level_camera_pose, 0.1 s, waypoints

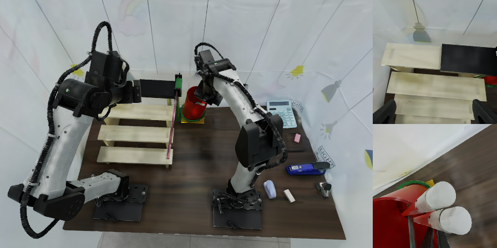R 88 659 507, 2 96 29, 88 12 -45, 4. L -209 513 437, -2 71 70, 100 1 3, 93. Camera 855, 0 86 51, 100 0 0
R522665377502596529588512455004 L448628359498571570600501503093

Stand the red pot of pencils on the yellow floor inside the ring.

R522666377506596527587508452000 L448628359497571570600500503094
